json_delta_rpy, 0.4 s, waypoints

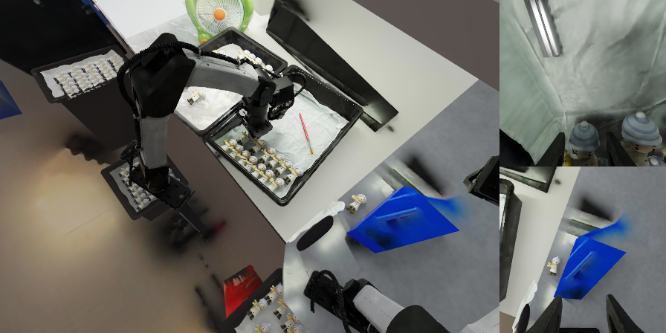R 273 -352 315, 47 1 -88, 0 -100 -1, 42. L 306 152 39, 5 9 -99, -44 -89 -10, 40. Camera -84 -76 715, 37 23 -90, 53 -85 0

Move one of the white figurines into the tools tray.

{"right": {"position": {"x": -0.1, "y": 0.0, "z": 0.0}, "rotation": {"roll": -0.1, "pitch": 0.0, "yaw": -0.1}}, "left": {"position": {"x": -3.7, "y": 4.2, "z": -5.1}, "rotation": {"roll": 0.2, "pitch": -0.1, "yaw": -0.9}, "grip": 0.00}}
